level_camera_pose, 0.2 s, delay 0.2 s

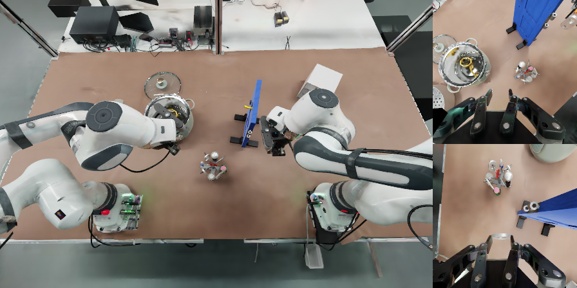R 227 720 254, -13 99 -3, -12 1 99, 44. L -179 645 236, 15 97 19, 75 1 -66, 43. Camera 935, -1 94 35, 100 1 0
R557680313487599497488501599044 L455661309515597519575501434043

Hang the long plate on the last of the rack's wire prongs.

R546679302490599496478502598004 L455661309516597519575501434044
